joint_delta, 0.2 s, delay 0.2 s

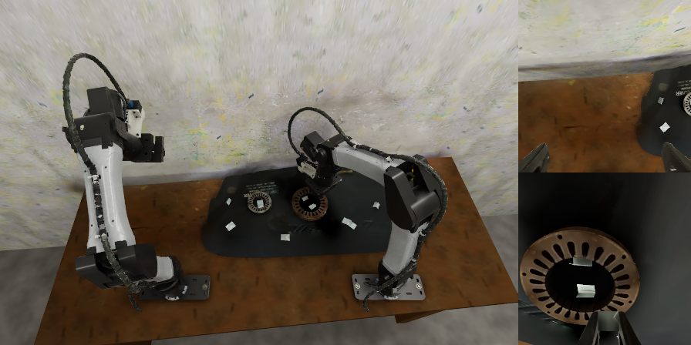R joints 31 106 76 -59 0 -4, 286 -136 58, 0 0 -100, 58 -81 0, 18. L joints 14 77 99 -85 5 12, 270 358 310, 47 2 -88, 1 -100 -1, 93. Camera -200 49 929, 55 1 -84, 0 -100 -2

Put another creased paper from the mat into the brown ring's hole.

R527526496532502527498
